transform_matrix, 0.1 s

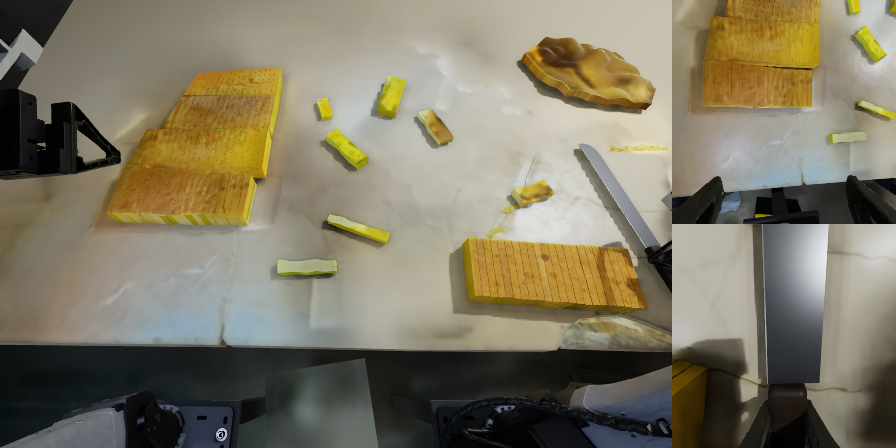R 262 -574 22, 22 12 -97, 15 -98 -8, 24. L 280 278 285, 42 -13 -90, -2 -99 14, 87. Camera 64 -7 557, 45 1 -89, 0 -100 -1
right matrix: 0.962 0.154 0.225 0.262 0.130 -0.984 0.119 -0.574 0.239 -0.085 -0.967 0.022; gripper: 0.024
left matrix: 0.908 -0.017 0.419 0.280 0.044 -0.990 -0.135 0.278 0.417 0.141 -0.898 0.285; gripper: 0.087

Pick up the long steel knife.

right matrix: 0.964 0.052 0.262 0.277 0.009 -0.987 0.161 -0.553 0.267 -0.153 -0.951 0.070; gripper: 0.000
left matrix: 0.923 -0.042 0.382 0.286 0.080 -0.952 -0.297 0.251 0.376 0.305 -0.875 0.272; gripper: 0.086
